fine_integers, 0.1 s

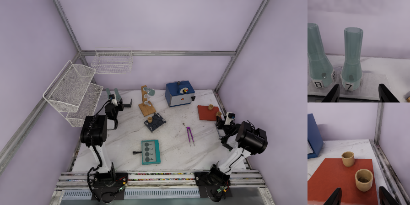R 384 -463 80, 98 -2 -18, -2 -100 -2, 54. L 517 323 123, 99 -1 -16, 0 -100 7, 52. Camera -120 54 882, 63 -1 -78, -1 -100 1
38442,-46281,7951,-24143,387,-20096,5353,51734,32280,12277,23465,678,20040,5200

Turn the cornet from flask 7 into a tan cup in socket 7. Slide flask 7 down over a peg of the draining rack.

38682,-46937,8740,-24011,210,-20471,5412,51855,33249,14217,22431,672,22500,5220
